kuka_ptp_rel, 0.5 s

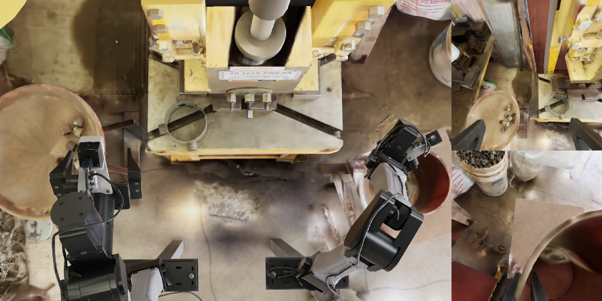R joints -32 113 52 0 27 26, 303 -465 -14, 13 -61 -78, -92 -37 14, 11. L joints 14 77 127 -85 7 11, 270 233 470, 82 8 -57, 3 -100 -9, 92. Camera 208 35 1365, 8 -2 -100, -1 -100 2

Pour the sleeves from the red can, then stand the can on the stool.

R: PTP_REL {A1 -7.03, A2 9.90, A3 0.67, A4 15.27, A5 -5.72, A6 -8.09}
R: GRIP(0.0)
